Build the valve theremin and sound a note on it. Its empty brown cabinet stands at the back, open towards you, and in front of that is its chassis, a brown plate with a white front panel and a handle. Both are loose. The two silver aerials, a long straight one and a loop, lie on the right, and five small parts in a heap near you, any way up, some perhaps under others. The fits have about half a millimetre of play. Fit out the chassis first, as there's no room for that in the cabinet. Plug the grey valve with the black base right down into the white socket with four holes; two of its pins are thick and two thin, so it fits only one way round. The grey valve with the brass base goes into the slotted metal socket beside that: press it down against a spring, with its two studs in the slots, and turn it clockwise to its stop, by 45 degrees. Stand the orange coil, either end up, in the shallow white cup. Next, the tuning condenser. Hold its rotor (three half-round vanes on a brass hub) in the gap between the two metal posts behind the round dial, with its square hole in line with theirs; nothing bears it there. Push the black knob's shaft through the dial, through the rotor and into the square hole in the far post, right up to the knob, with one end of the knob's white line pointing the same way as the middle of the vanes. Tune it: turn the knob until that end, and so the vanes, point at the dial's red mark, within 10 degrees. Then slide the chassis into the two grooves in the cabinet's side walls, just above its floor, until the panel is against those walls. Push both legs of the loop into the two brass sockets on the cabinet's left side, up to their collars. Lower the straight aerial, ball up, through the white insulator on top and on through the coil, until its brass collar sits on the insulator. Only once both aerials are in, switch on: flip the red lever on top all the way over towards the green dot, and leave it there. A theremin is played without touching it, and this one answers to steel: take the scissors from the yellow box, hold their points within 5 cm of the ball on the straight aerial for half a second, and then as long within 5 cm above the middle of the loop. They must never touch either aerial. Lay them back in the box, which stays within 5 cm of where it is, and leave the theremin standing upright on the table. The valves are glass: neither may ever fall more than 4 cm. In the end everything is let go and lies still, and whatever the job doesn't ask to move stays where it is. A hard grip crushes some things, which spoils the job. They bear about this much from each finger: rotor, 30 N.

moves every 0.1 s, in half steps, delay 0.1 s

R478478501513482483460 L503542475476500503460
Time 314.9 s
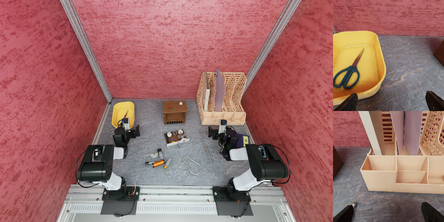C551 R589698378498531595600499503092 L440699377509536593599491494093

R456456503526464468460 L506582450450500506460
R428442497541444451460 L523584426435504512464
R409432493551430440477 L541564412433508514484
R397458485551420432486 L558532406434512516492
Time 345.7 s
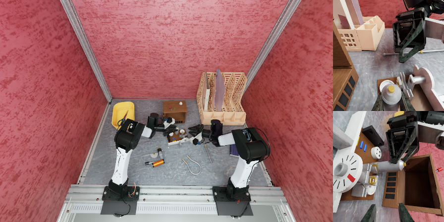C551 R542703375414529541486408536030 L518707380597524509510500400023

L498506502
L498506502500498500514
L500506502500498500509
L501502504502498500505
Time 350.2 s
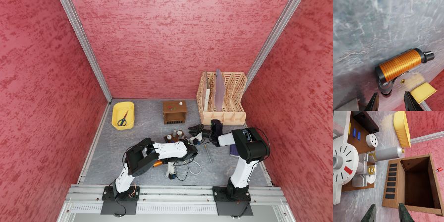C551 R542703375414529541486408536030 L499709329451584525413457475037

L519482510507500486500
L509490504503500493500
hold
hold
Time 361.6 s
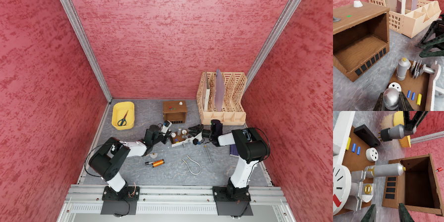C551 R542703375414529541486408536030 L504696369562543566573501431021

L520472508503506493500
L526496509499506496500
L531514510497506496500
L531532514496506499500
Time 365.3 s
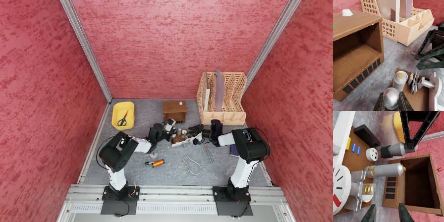C551 R542703375414529541486408536030 L512699373567538564569498428021

L496522501502500502500
L496520499
L497516496500500502500
L498510498
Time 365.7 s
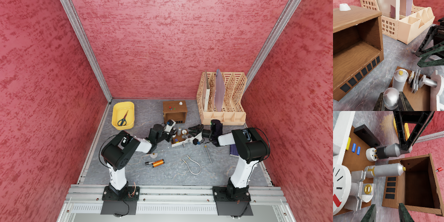C551 R542703375414529541486408536030 L512701373567538563569498428021

L498508500
L494510501
L494508501
L496508501
L496510501
L494510501
L495510503
L493508504
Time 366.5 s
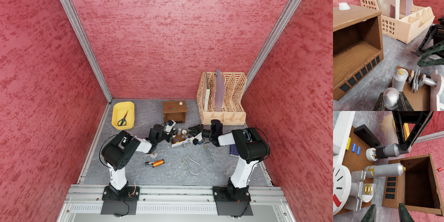C551 R542703375414529541486408536030 L512702373568538563569498427021

L493504504
L495504503
L495504503
L496504501
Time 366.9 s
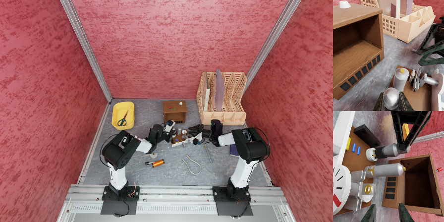C551 R542703375414529541486408536030 L511702373568538563569498428021

L496502501
L496502501
hold
L496502503
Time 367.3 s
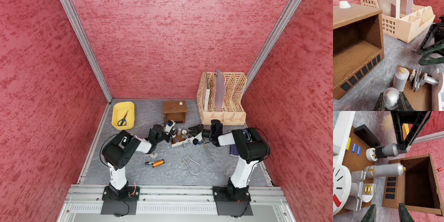C551 R542703375414529541486408536030 L511702373568538563569498427021

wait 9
L500500500
hold
L502500500
L502500498
L504500497
L504500497
L505500497
L505500495
L507500494
L507502494
L505502495
L504502497
L504502497
L504502497
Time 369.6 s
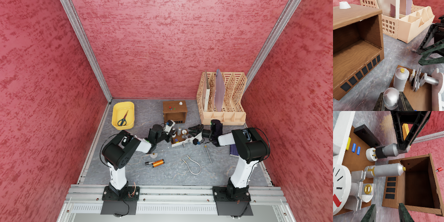C551 R542703375414529541486408536030 L511702373568538563568499427021

L504502497
hold
hold
hold
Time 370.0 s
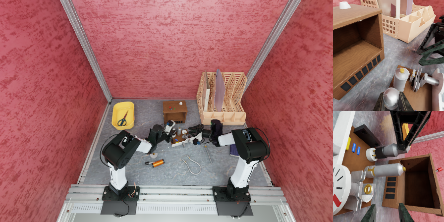C551 R542703375414529541486408536030 L511702373567538564569499428021

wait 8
L501500496
L501500496
L503500495
L503500495
L503500495
L505500495
L505500495
L505500495
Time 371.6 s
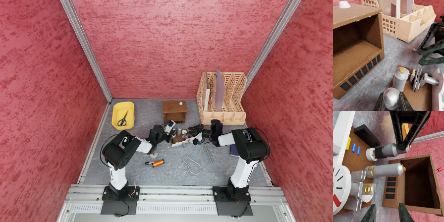C551 R542703375414529541486408536030 L511702373567538564569499428021

L503500495
L503500495
L503500495
L503500495
L503500495
L503500495
L503500495
L503500495
L504500497
L504500497
L504500497
L503500495
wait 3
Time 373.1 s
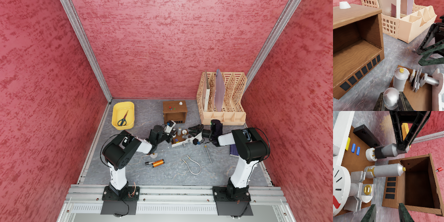C551 R542703375414529541486408536030 L512702373566538565570499428021

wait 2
L502500498500506500500
L505500495500508498500
L505500495500510498500
L502500498500510498500
L498500502502508498500
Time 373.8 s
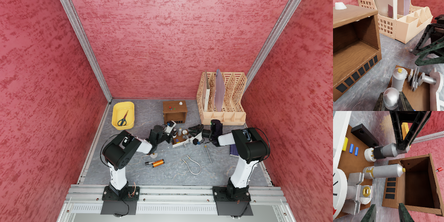C551 R542703375414529541486408536030 L513702372569537562567498426021

L492498512
L488502519
L485506524506494501500
L483512524504492501500
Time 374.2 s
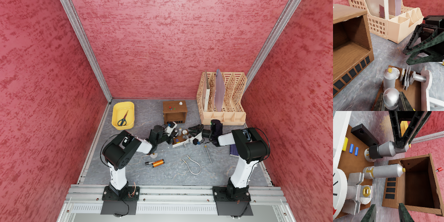C551 R542703375414529541486408536030 L515702370574537557562496422021

L481518524505492503500
L479522525503492504500
L479526525501490506500
L476524523501490506500
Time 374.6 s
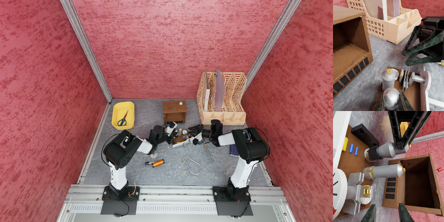C551 R542703375414529541486408536030 L516702370575535556561496421021

L476524523501488506500
L476526523501488506500
L476526523500488508500
L476526521500488508500
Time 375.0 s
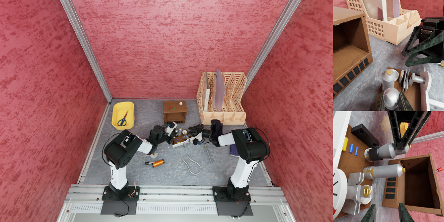C551 R542703375414529541486408536030 L516702370575534556561496421021

L475524519500490508500
L477524517498490509500
L481522514498492509500
L482522512498492509500
